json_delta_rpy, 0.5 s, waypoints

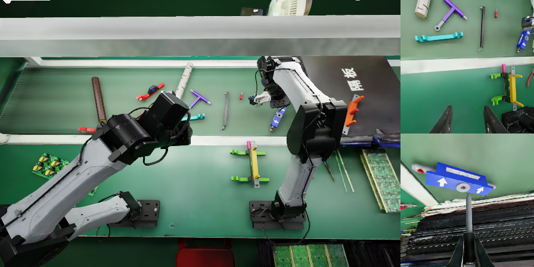R 403 -326 127, 0 -59 -81, 99 -11 8, 14. L 224 64 250, 42 -30 -86, -6 -95 31, 39. Camera 3 5 773, 38 2 -92, 1 -100 -2

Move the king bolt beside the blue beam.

{"right": {"position": {"x": 6.1, "y": 21.3, "z": 11.0}, "rotation": {"roll": 20.0, "pitch": -13.7, "yaw": -18.9}, "grip": 0.00}, "left": {"position": {"x": 0.1, "y": -0.1, "z": 0.1}, "rotation": {"roll": -0.1, "pitch": 0.0, "yaw": 0.0}, "grip": 0.42}}
